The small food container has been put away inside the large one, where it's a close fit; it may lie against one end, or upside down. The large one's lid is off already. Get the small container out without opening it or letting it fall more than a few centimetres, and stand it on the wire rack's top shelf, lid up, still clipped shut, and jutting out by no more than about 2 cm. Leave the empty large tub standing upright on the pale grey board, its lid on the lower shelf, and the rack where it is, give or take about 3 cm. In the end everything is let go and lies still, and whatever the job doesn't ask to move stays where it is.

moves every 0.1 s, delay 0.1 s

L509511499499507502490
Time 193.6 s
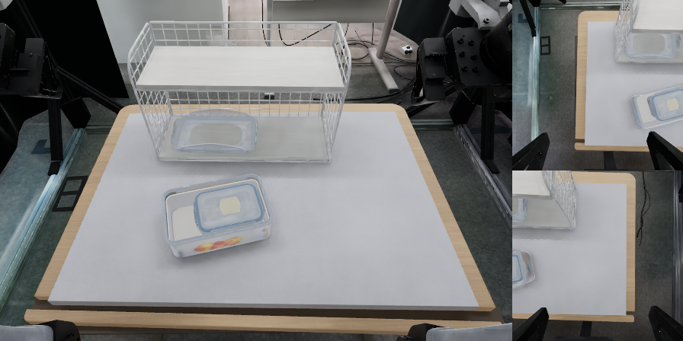C549 R562565334499589546600500503095 L425563334499586550600501500095

L517521498498515503490
L524529497498521505495
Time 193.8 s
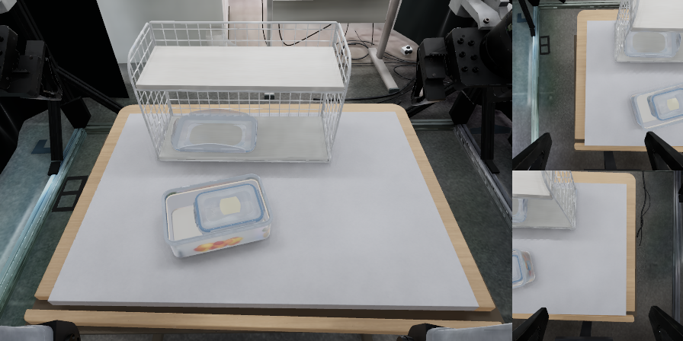C549 R562565334499589546600500503095 L427567334501588547600501496086

L526527498500524506500
L527524500502525506500
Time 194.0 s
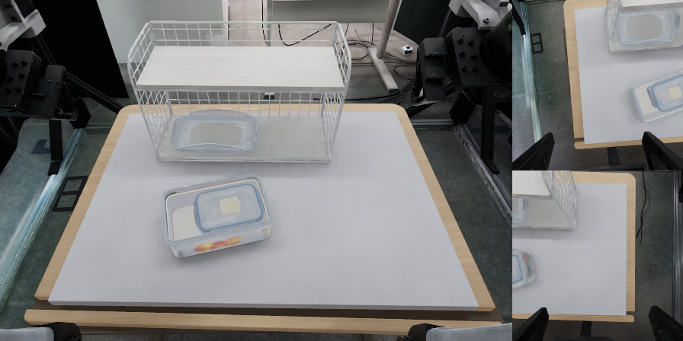C549 R562565334499589546600500503095 L431573333504590544599503485086

L528523501502526506500
L528524501502526506500
